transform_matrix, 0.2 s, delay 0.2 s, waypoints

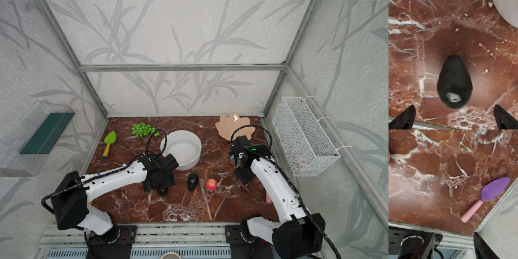R 200 -301 166, 13 -22 -97, 50 -83 25, 47. L 195 102 88, 16 4 -99, 27 -96 0, 94. Camera -126 -63 886, 64 0 -76, 0 -100 0
right matrix: 0.856 0.501 0.125 0.200 0.516 -0.827 -0.222 -0.301 -0.008 0.255 -0.967 0.166; gripper: 0.047
left matrix: 0.951 0.265 0.158 0.195 0.262 -0.964 0.041 0.102 0.163 0.003 -0.987 0.088; gripper: 0.094

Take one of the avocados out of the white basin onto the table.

right matrix: 0.858 0.498 0.130 0.200 0.514 -0.828 -0.222 -0.301 -0.003 0.257 -0.966 0.166; gripper: 0.046
left matrix: 0.950 0.266 0.164 0.199 0.263 -0.964 0.042 0.102 0.169 0.003 -0.986 0.054
